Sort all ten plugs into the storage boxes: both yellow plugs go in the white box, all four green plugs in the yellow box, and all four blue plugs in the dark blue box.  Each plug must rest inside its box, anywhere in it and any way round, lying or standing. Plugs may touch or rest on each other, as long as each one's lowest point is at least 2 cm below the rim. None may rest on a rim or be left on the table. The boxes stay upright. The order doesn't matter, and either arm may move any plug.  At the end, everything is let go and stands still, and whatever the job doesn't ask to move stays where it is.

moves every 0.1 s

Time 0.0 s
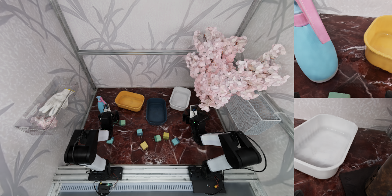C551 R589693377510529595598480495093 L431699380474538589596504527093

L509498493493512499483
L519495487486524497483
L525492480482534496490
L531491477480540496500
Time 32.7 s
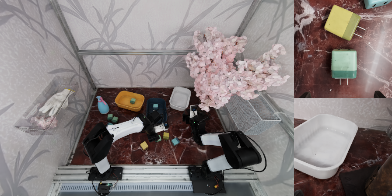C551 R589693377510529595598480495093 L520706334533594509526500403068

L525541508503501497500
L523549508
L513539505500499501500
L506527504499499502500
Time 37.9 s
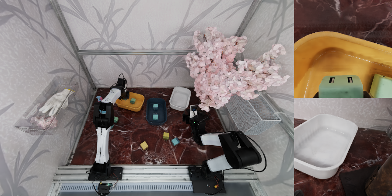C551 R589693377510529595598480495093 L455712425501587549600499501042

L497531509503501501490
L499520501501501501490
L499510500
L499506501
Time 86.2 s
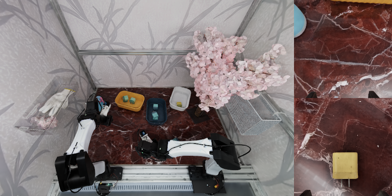C551 R505704315470585543583501556075 L437691357512586550597499477056

R505502500500499497500
R505502500
R505502500
R504502500
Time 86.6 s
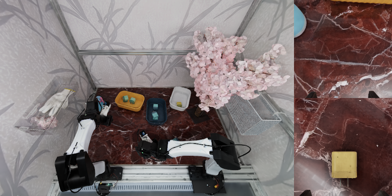C551 R505704315471586542583500556075 L437691357512586550597499477056

R503501501
R502501501
hold
hold
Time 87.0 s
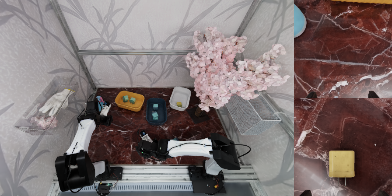C551 R506704316472586542583499556075 L437691357512586550597499477056

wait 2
R488512507501498503494
R476524514502497506494
R474535519501498505500
R478540519501498503500
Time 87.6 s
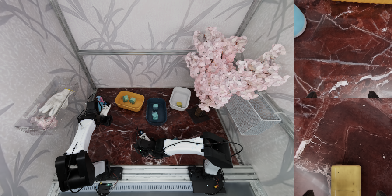C551 R501711320470585543582500557070 L437691357512586550597499477056

R490533512500499500500
R498525506499500498500
R501515501
R502511499
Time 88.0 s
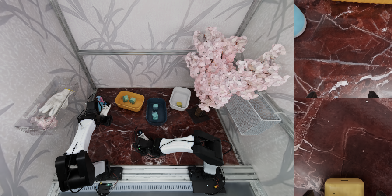C551 R500717323471586543582499557070 L437691357512586550597499477056

R501508499
R501508499
R501508499
R501508499
R501507499
